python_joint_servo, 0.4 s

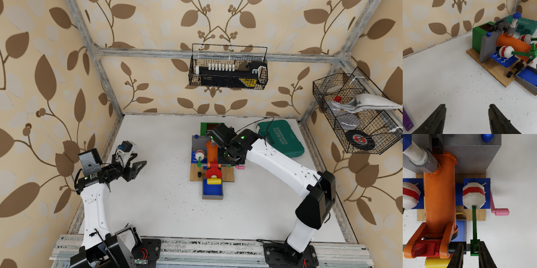R joints 46 103 98 -69 17 42, 312 -59 189, 39 -1 -92, 1 -100 1, 19. L joints 29 58 45 -35 56 45, 281 304 216, 73 -53 -43, -60 -80 -3, 54. Camera -128 51 879, 64 1 -77, 3 -100 1
right.servo_j([0.804, 1.789, 1.716, -1.209, 0.299, 0.741])
right.gripper.move(0.019)
left.servo_j([0.507, 1.014, 0.777, -0.612, 0.973, 0.783])
left.gripper.move(0.054)

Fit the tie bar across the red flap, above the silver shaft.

right.servo_j([0.816, 1.785, 1.776, -1.311, 0.302, 0.752])
right.gripper.move(0.020)
left.servo_j([0.504, 1.268, 0.698, -0.075, 0.617, 0.465])
